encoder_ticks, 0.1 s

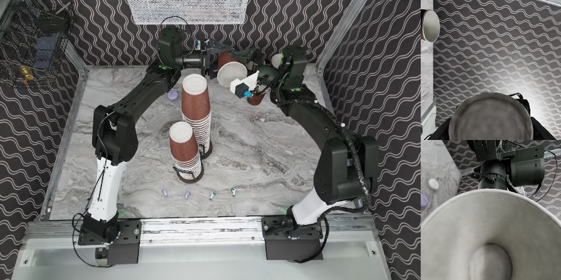R joints 9 98 73 16 -52 -86, 456 -107 306, 49 87 -11, 23 -1 97, 76. L joints -26 137 123 13 63 -102, 494 -97 296, 4 -100 -3, 23 -2 97, 66. Camera -46 -25 830, 43 -1 -90, -2 -100 0
2151,3165,2875,2226,1452,1064,76,1748,3604,3445,2192,2763,893,66

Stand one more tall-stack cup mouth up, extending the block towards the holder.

2146,3166,2879,2225,1442,1064,74,1749,3597,3433,2199,2769,899,90
